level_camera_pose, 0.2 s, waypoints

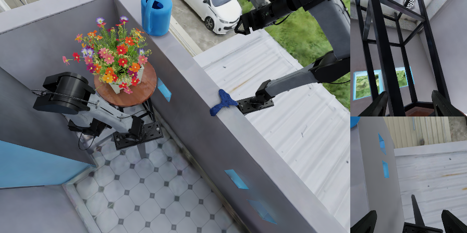R 348 476 563, -21 89 41, 87 -2 49, 89. L -212 874 330, 12 69 72, -90 -23 37, 62. Camera 777, 13 93 34, 99 -14 0
R587619391479589541587498549089 L447718332512569572410477537062

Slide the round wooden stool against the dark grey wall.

R587619391479589541587498549090 L454722332518570569406492533063
